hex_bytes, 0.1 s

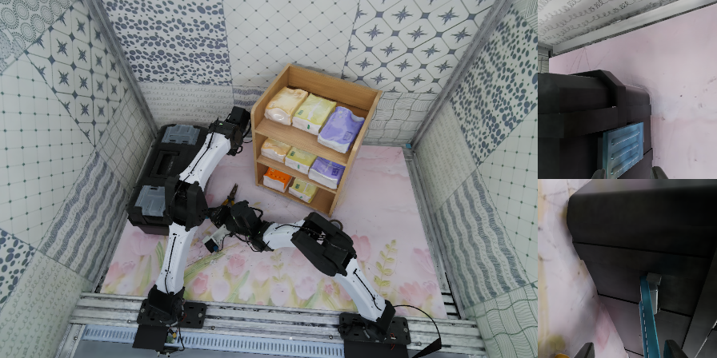R -202 894 461, -84 34 43, -31 -94 15, 46. L -186 798 713, -42 73 54, 83 55 -9, 30. Camera 959, 0 82 57, 100 0 0

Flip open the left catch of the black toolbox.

8008008008008008008167FB7F48068097FE808AB4
